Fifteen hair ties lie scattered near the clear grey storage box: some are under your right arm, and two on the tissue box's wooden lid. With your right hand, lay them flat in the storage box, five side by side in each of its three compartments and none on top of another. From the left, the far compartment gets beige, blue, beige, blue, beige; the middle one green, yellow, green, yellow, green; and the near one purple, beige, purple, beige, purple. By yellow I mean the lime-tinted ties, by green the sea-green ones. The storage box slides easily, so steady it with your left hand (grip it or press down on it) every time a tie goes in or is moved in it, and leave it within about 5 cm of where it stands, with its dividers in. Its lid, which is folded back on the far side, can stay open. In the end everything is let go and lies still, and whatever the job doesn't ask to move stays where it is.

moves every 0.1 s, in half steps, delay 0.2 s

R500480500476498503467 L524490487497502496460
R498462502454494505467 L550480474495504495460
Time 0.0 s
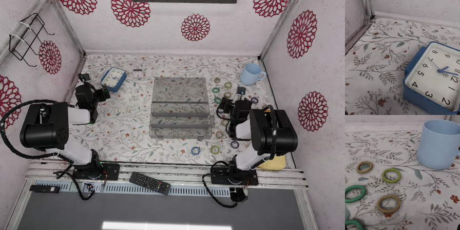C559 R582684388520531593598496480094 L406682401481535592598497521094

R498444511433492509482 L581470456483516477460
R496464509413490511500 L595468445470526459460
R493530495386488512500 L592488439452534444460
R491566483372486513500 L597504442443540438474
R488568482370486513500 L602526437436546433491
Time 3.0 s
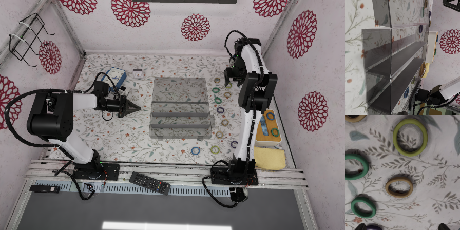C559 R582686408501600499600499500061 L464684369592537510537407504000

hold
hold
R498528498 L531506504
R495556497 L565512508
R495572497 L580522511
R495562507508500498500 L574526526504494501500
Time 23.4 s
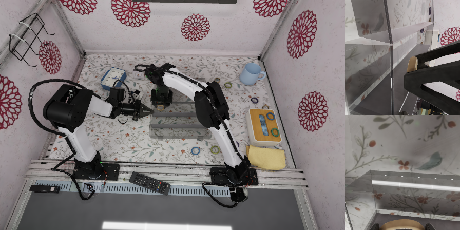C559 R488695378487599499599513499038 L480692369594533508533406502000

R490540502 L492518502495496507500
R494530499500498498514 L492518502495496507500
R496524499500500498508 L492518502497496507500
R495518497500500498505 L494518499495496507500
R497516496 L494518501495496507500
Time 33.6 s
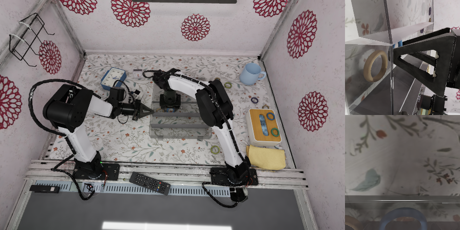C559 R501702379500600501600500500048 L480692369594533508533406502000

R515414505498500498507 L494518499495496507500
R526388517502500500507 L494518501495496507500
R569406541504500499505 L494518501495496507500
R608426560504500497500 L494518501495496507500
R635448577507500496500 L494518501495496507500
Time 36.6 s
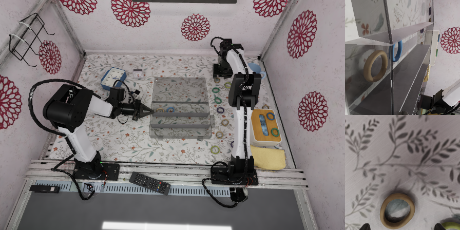C559 R571698433502597523600498498054 L480692369594533508533406502000

L492518502495496507500
L494518501495496507500
L494518499495496507500
L494518499495496507500
R499512504 L494518501495496507500
R498526509 L494518501495496507500
R498536511 L494518501495496507500
R498544511 L494518501495496507500
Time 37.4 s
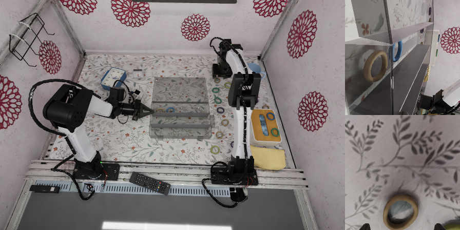C559 R570698433502597524600498499054 L480692369594533508533406502000

R499554504496500501493 L494518501495496507500
R498558502496500501493 L494518501495496507500
R498544502498500500470 L492518502495496507500
R499530504500500500474 L492518502495496507500
R500530498496500501486 L494518501495496507500
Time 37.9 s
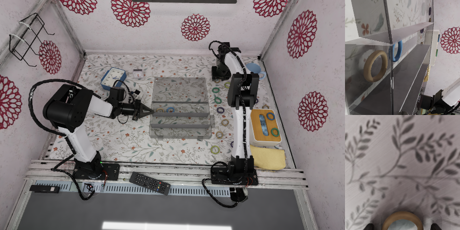C559 R570704434501597523600499499042 L480692369594533508533406502000

R501528496496500499488 L494518499495496507500
R502500489496500499489 L494518499495496507500
R500470482496500499489 L494518501495496507500
R500420469 L494518501495496507500
R502372457494500499490 L494518501495496507500
R486340442494500499490 L494518501495496507500
R474318438500500500490 L494518501495496507500
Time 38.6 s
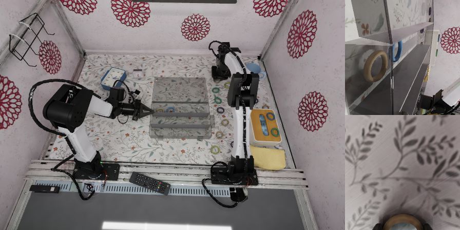C559 R570703433501598521600499499034 L480692369594533508533406502000

R439350408498500500490 L492518502495496507500
R410388385494500499490 L492518502495496507500
R391428371490502500490 L494518501495496507500
R384452378492504500490 L494518499495496507500
R392464387496506499490 L494518499495496507500
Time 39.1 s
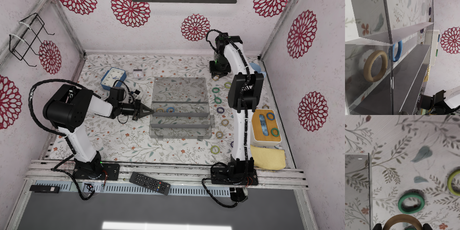C559 R559683418500599516600500502034 L480692369594533508533406502000

R398464396498510498490 L494518501495496507500
R401460399502512500490 L494518501495496507500
R399458400502512500490 L494518501495496507500
R403460399502512500490 L494518501495496507500
R405464402502512500490 L494518501495496507500
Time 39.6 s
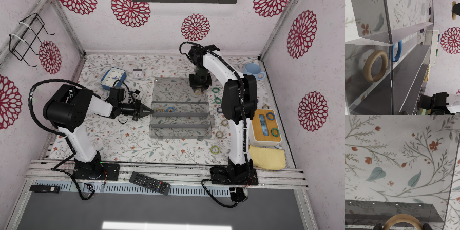C559 R531682391501600505600499506034 L480692369594533508533406502000

R430480426502514500490 L492518502495496507500
R451494448504514501490 L492518502495496507500
R480502482506514501490 L494518501495496507500
R494502503509512502490 L494518499495496507500
R499500516511510504490 L494518499495496507500
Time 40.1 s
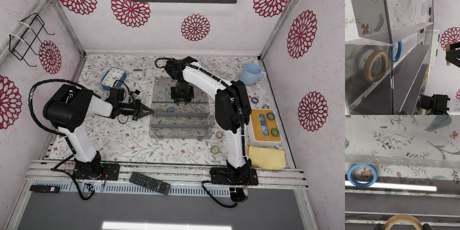C559 R514684376502600502600498505034 L480692369594533508533406502000

R502506518509506502490 L494518501495496507500
R505500513506506501490 L494518501495496507500
R506492511506504501490 L494518501495496507500
R508490509504504499490 L492518502495496507500
R509490506 L492518502495496507500
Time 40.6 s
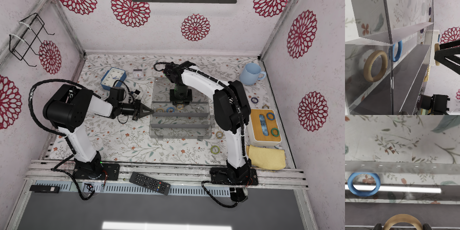C559 R513688377500600504600499502034 L480692369594533508533406502000

R511486506 L494518501495496507500
R511486506 L494518499495496507500
R509488504 L494518499495496507500
R507488505 L494518501495496507500
R505488505 L494518499495496507500
R505488505 L494518501495496507500
R503488504 L494518501495496507500
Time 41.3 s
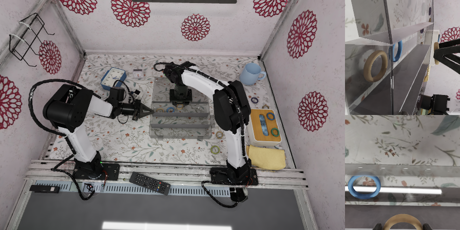C559 R513688377501600505600499502034 L480692369594533508533406502000

R500490502 L494518501495496507500
R500494500 L494518501495496507500
R498494500 L492518502495496507500
R498494500 L492518502495496507500
R498494500 L494518501495496507500
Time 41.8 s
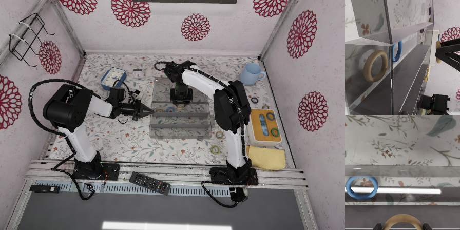C559 R514687378501600505600499501034 L480692369594533508533406502000

R498494500 L494518499495496507500
R498494500 L494518499495496507500
R498496500 L494518501495496507500
L494518501495496507500
L494518501495496507500
L494518501495496507500
L494518501495496507500
R498524502 L492518502495496507500
R497546505 L492518502495496507500
R499568504 L494518501495496507500
R501586504 L494518499495496507500
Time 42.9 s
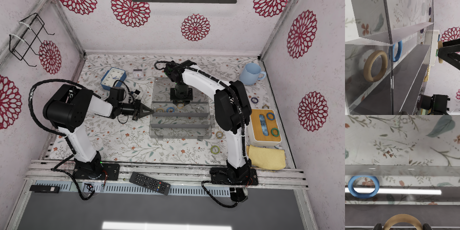C559 R514687378501600506600499501034 L480692369594533508533406502000

R501582504 L494518499495496507500
R499576506 L494518501495496507500
R501572504 L494518499495496507500
R504568499495500497490 L494518501495496507500
R505560495493500495514 L494518501495496507500
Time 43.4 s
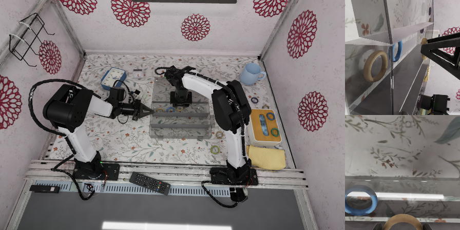C559 R513695379499600508600501501034 L480692369594533508533406502000

R507552495493500495508 L494518501495496507500
R505546495493500495505 L494518501495496507500
R507542493493500495500 L492518502495496507500
R510512488491500494500 L492518502495496507500
R509480486491500494500 L494518501495496507500
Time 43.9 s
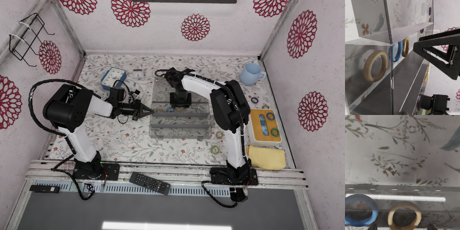C559 R513697380498600510600502501042 L480692369594533508533406502000

R511430484493496493518 L494518499495496507500
R509388484493492495518 L494518499495496507500
R542384475493484495511 L494518501495496507500
R577396466493476495500 L494518499495496507500
R630442456488466492500 L494518501495496507500
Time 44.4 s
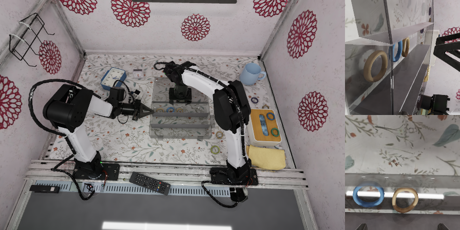C559 R512685380498600509600501502060 L480692369594533508533406502000

R659480457486458491500 L494518501495496507500
R670512452484450489500 L494518501495496507500
R665522457484442493500 L492518502495496507500
R656520463487434496500 L492518502495496507500
R653516468489430498500 L494518501495496507500
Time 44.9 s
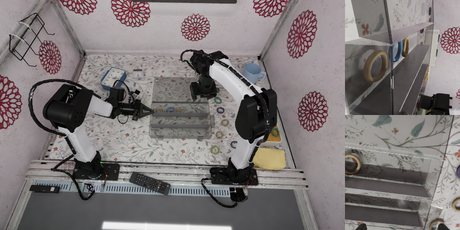C559 R540672375501600508599498516060 L480692369594533508533406502000

R651516468490426500500 L494518499495496507500
R648518467490424500500 L494518499495496507500
R648520465488424502500 L494518501495496507500
R646520465488424502500 L494518499495496507500
R644518466489426504500 L494518499495496507500
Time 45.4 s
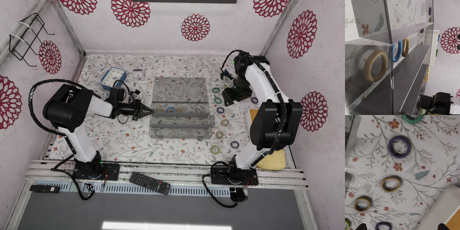C559 R575672371503600505589495544060 L480692369594533508533406502000

R642518468489428504500 L494518501495496507500
R642520474489434504500 L494518501495496507500
R639524481489438506500 L492518502495496507500
R611538486489448506500 L492518502495496507500
R584550492489458508500 L494518501495496507500
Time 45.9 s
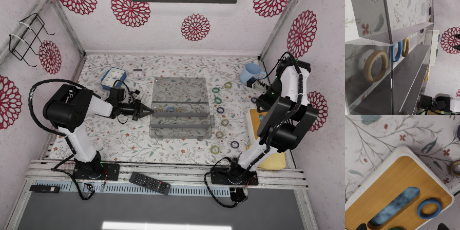C559 R609671364504600504572494569060 L480692369594533508533406502000

R541558500491468508500 L494518499495496507500
R516562511493476507500 L494518499495496507500
R505560515495484507500 L494518501495496507500
R502568512495490507500 L494518499495496507500
R497562505492492510500 L494518501495496507500
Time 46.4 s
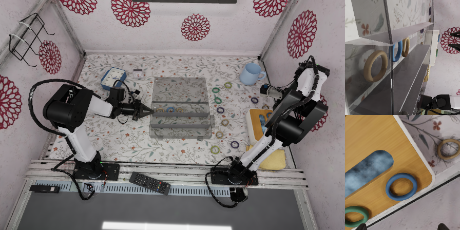C559 R624675363504600502560495580060 L480692369594533508533406502000

R494554499492494510500 L494518501495496507500
R492542500494494509500 L494518501495496507500
R491538496494496509500 L492518502495496507500
R489536494492496510500 L492518502495496507500
R487536494492496510500 L494518501495496507500
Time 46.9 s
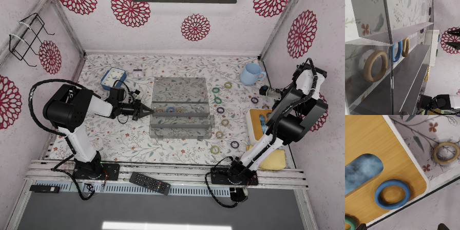C559 R625679365505600503558494581060 L480692369594533508533406502000

R489532494492496510500 L494518499495496507500
R491522496495498507500 L494518499495496507500
R494508499 L494518501495496507500
R496500501 L494518501495496507500
R496498503 L494518501495496507500
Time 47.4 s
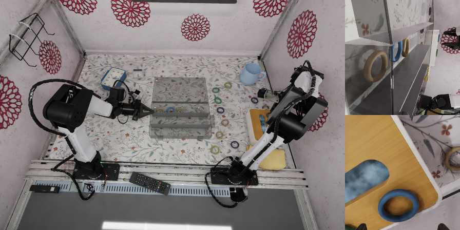C559 R624684364501600499557500582060 L480692369594533508533406502000

L492518502495496507500
L494518501495496507500
L494518499495496507500
R499512504 L494518499495496507500
R499526506 L492518502495496507500
R499534506 L492518502495496507500
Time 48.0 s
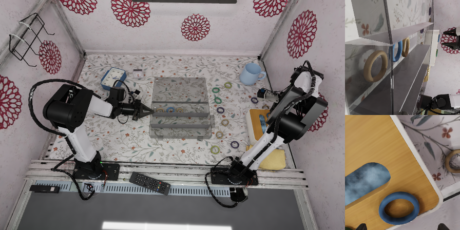C559 R624684364500600500557500582060 L480692369594533508533406502000

R500534508 L494518499495496507500
R500536508500500500493 L494518499495496507500
R500540508500500500493 L494518499495496507500
R499530506500500500470 L494518499495496507500
R499526506500500500474 L494518499495496507500
